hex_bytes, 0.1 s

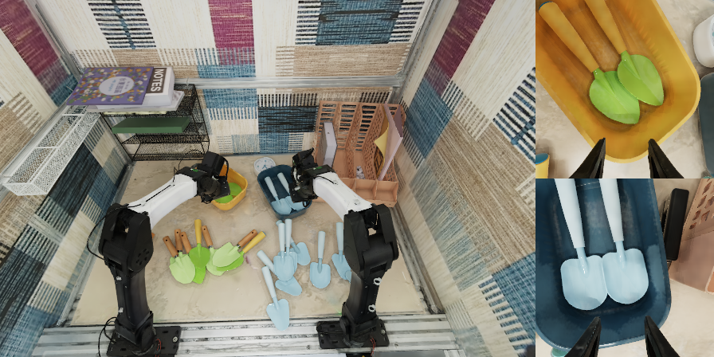R 111 775 555, -9 92 39, 98 0 22, 39. L -187 777 574, 8 88 46, 95 -21 23, 39. Camera 882, -1 77 64, 100 1 0

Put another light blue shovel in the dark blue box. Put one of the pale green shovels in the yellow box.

6AC85A7897BE7C489C88171786B7AF7A27919B4881
